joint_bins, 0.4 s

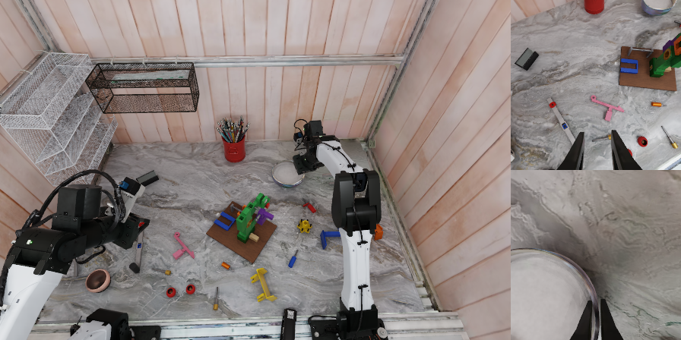R joints 5 130 113 -43 -4 -12, 546 -248 56, 41 12 -90, 30 -96 1, 6. L joints -11 48 62 -59 11 12, 230 231 241, 60 -31 -74, -46 -89 0, 24. Camera -115 -55 858, 63 -1 -77, -3 -100 -1

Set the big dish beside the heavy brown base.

149 112 104 139 133 136 0 128 128 128 128 128 128 56
